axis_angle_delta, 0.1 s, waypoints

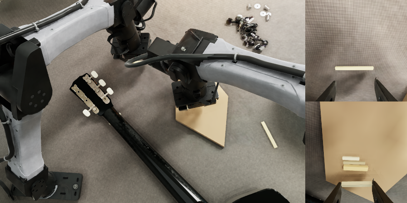R 226 2 46, -7 -2 -100, 23 -97 0, 44. L 369 176 36, -2 1 -100, -3 -100 0, 56. Camera 8 -6 706, 32 17 -93, 7 -98 -16

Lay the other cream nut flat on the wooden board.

right position: 0.2 0.7 0.1; rotation: 0.05 -0.80 -0.60 4.0; gripper: 3.8
left position: 0.0 0.0 0.0; rotation: 0.75 0.52 0.41 0.2; gripper: 5.6
